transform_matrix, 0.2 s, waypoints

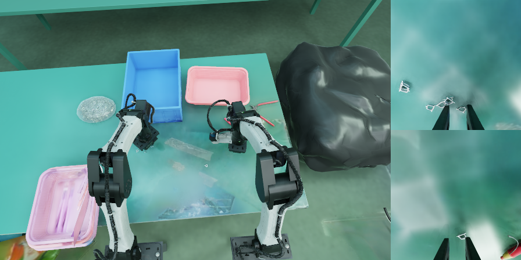R 382 -188 25, -1 0 -100, 98 -21 -1, 18. L 423 183 17, -1 0 -100, 73 -69 0, 20. Camera 47 -16 899, 44 -1 -90, -6 -100 -2
right matrix: 0.214 0.977 -0.012 0.382 0.977 -0.214 -0.004 -0.188 -0.007 -0.011 -1.000 0.025; gripper: 0.018
left matrix: 0.689 0.725 -0.005 0.423 0.725 -0.689 -0.003 0.183 -0.006 -0.002 -1.000 0.017; gripper: 0.020

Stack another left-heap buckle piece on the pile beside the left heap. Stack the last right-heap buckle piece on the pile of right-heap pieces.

right matrix: 0.098 0.995 -0.007 0.386 0.995 -0.098 -0.004 -0.194 -0.005 -0.007 -1.000 0.024
left matrix: 0.668 0.744 -0.013 0.423 0.744 -0.668 -0.004 0.178 -0.012 -0.007 -1.000 0.024; gripper: 0.018
